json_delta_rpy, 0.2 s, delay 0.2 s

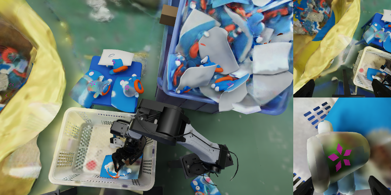R 65 -7 434, -65 39 -66, 18 -76 -63, 87. L 274 380 877, 44 0 -90, 3 -100 1, 95. Camera 53 -8 1300, 34 -19 -92, -24 -96 11

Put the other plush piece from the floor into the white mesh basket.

{"right": {"position": {"x": 5.3, "y": -4.4, "z": 17.5}, "rotation": {"roll": -0.5, "pitch": 0.3, "yaw": 0.5}, "grip": 0.93}}
